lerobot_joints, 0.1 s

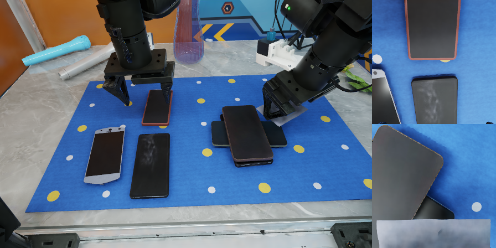R joints 29 75 49 -45 1 -2, 241 -174 91, 29 14 -95, 51 -86 2, 78. L joints -38 97 78 -65 0 -36, 259 103 112, 7 -6 -100, -4 -100 6, 80. Camera -108 26 392, 72 0 -70, -3 -100 -3
{"right_j1.pos": 28.9, "right_j2.pos": 75.0, "right_j3.pos": 48.9, "right_j4.pos": -45.3, "right_j5.pos": 0.8, "right_j6.pos": -1.6, "right_grip.pos": 83, "left_j1.pos": -38.0, "left_j2.pos": 97.5, "left_j3.pos": 77.6, "left_j4.pos": -65.4, "left_j5.pos": 0.2, "left_j6.pos": -35.5, "left_grip.pos": 86}

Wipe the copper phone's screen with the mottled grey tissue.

{"right_j1.pos": 20.8, "right_j2.pos": 70.3, "right_j3.pos": 45.2, "right_j4.pos": -46.4, "right_j5.pos": -5.9, "right_j6.pos": -16.7, "right_grip.pos": 71, "left_j1.pos": -42.2, "left_j2.pos": 101.6, "left_j3.pos": 82.9, "left_j4.pos": -65.9, "left_j5.pos": 0.3, "left_j6.pos": -42.2, "left_grip.pos": 92}
